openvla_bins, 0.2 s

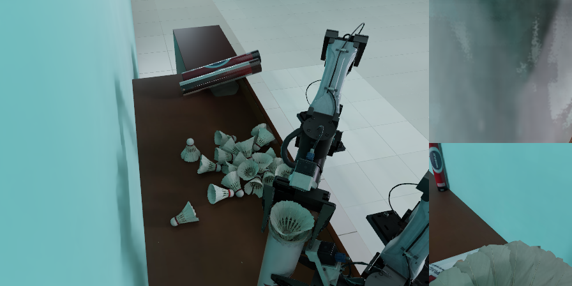R 126 158 560, -40 73 -55, -91 -28 30, 81. L 139 246 655, -87 -28 41, 49 -59 64, 66. Camera 875, 0 -74 -68

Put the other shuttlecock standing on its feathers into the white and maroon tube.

131 110 121 121 126 130 225 128 128 128 128 129 127 164
